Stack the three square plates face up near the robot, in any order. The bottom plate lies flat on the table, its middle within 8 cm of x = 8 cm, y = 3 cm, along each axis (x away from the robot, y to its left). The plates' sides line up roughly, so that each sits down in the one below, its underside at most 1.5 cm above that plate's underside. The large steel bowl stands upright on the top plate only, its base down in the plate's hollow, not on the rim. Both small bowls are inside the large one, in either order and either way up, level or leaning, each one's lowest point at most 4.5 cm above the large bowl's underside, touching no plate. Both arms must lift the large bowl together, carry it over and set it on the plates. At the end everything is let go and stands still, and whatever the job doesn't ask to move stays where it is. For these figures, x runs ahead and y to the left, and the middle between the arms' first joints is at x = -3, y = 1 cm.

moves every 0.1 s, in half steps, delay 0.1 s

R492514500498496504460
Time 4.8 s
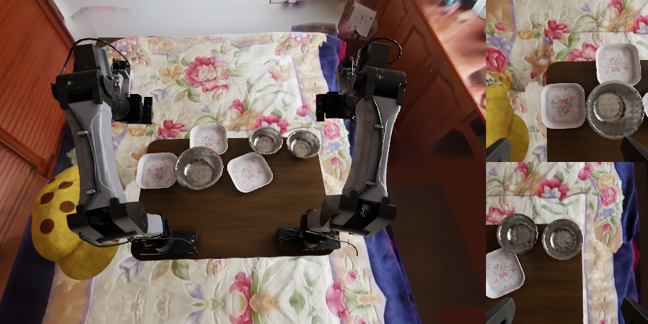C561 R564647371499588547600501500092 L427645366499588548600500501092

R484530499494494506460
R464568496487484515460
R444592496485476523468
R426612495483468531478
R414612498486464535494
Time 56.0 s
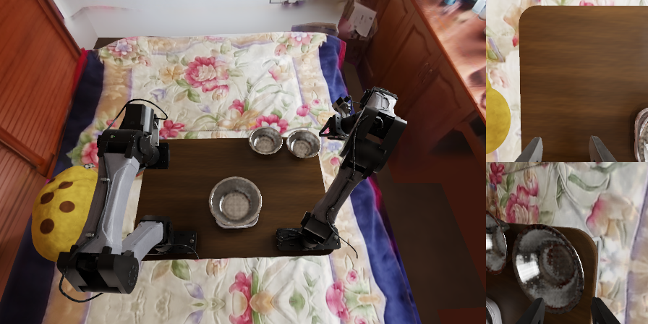C561 R576703390449584519586551504042 L439675348498593537600501503040

R507508482490498496500
R505504488494498496500
R502504494
hold
hold
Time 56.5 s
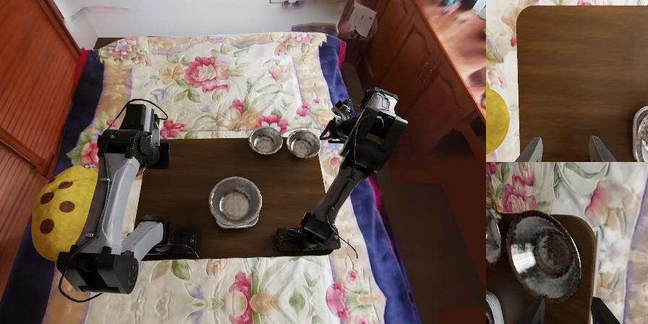C561 R576705387450585514586550502042 L439675348499593537600500503040

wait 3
R496512508
R493526512
R485548517
R477564523
R473562519
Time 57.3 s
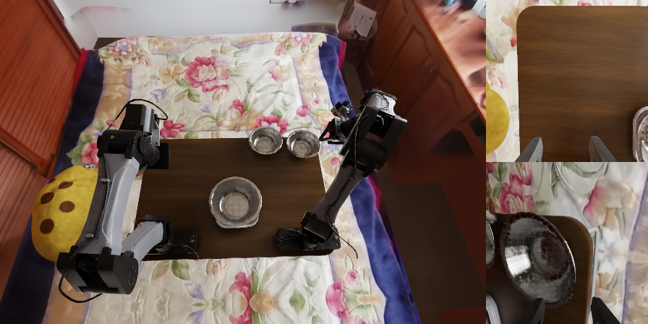C561 R576708388450586513586550502042 L439675348499593537600500503040

R475550517
R487530515504504500500
R493518512504506500500
R494512508
R492512504
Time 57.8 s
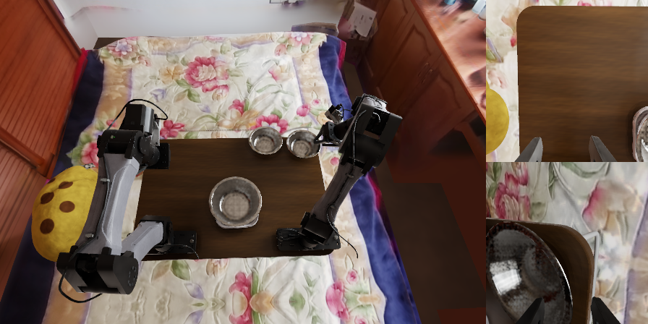C561 R574714390451586513587550503042 L439675348499593537600500503040

R490512502
R490512502
R492508502
R494502506
R496498504
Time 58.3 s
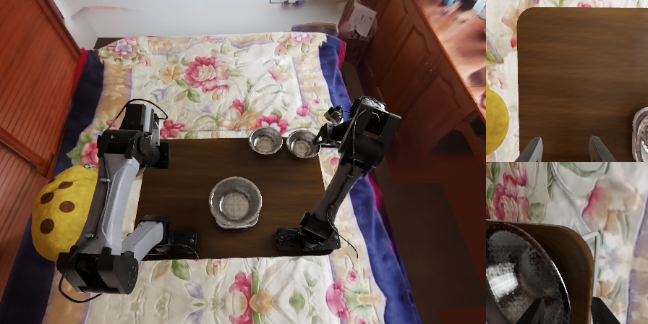C561 R573716390451586514587550501042 L439675348499593538600500503040

R496498502
R496498500
R496496502
R496496500
R498496500
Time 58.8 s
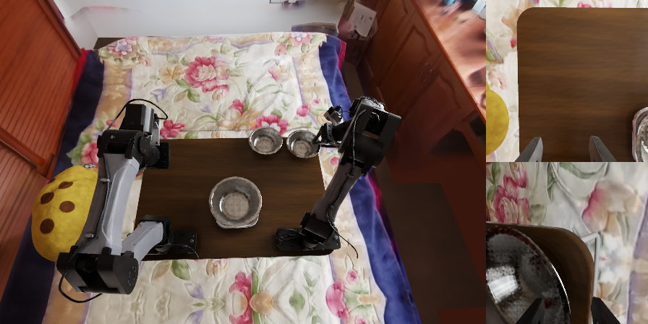C561 R573716390451586514587550501042 L439675348499592538600500503040

hold
hold
hold
R500498500500500500460
R500498500500500500460
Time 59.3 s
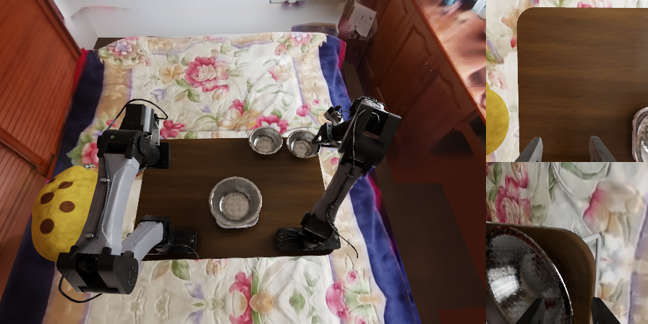C561 R573716390450585515586550501031 L439675348499592538600500503040

R500498500500500500480
R500498498500500498488
R502498500500500498488
R502498500500500498488
R502484500
R502468500
R500432498
R498394498
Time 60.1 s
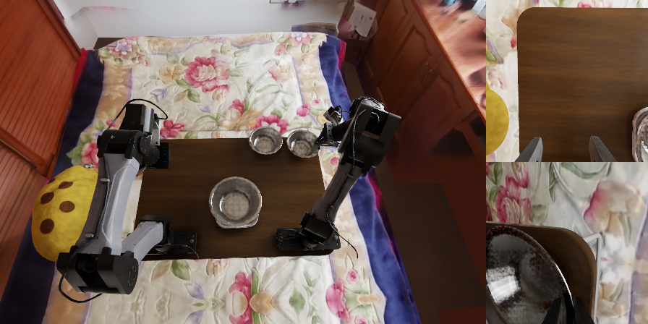C561 R572716390450585514586551501012 L439675348499592538600500503040

R479378481504498494490
R458378458504498492490
R422410416498500492490
R397448387492500492490
R386476371490502490490
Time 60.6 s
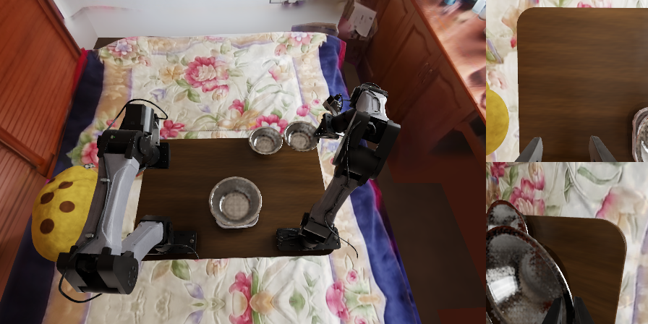C561 R561697381451586516587549505012 L439675348499592538600500503040

R391482381495504484490
R401480394501508480490
R406480404505510480490
R408484406505512480490
R408488408505516480490
